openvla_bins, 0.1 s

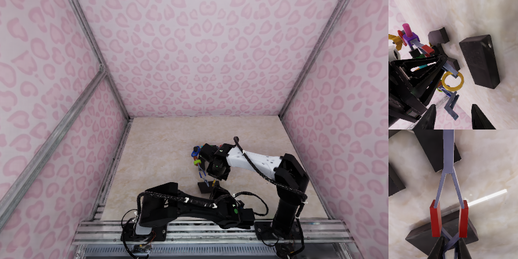R 116 243 841, 1 58 81, 91 34 -25, 15. L 97 283 758, -9 -25 96, -31 93 21, 42. Camera 872, -1 -66 -75

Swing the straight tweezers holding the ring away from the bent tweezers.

128 127 128 128 128 128 35 128 128 128 128 128 128 115
